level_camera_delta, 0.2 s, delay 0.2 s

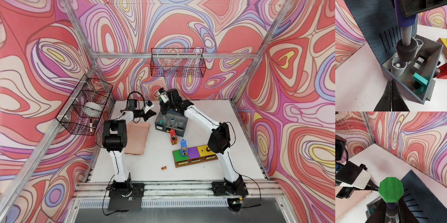R -43 661 616, -55 56 61, 75 1 67, 20. L -102 760 605, 83 44 35, 40 -3 -91, 0. Camera 886, 0 77 64, 100 0 0

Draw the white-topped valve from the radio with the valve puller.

R502520509498506499483 L514495514507504495500
